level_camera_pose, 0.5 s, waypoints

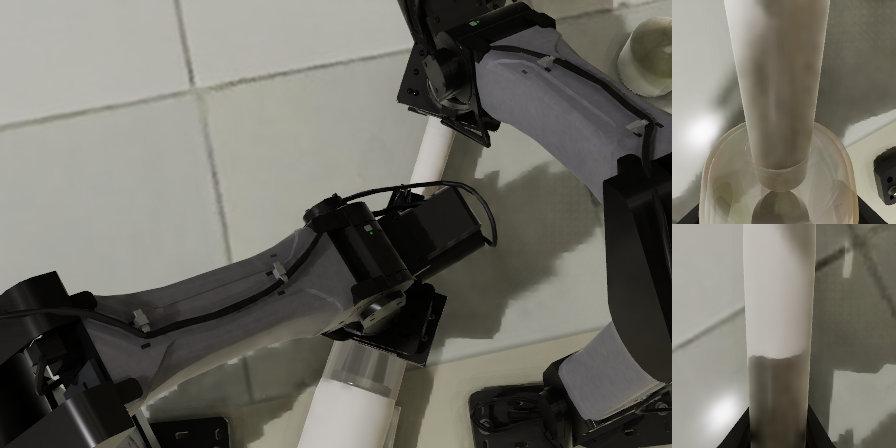R 123 792 385, 9 93 35, 95 3 -31, 32. L 43 801 139, 14 99 -5, 94 -15 -31, 72. Camera 850, 0 96 29, 100 0 0
R531698346509593535595503469032 L511700285514599495594485469072

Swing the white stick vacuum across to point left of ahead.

R510695348503594534600499494000 L506694284517598498598483495031
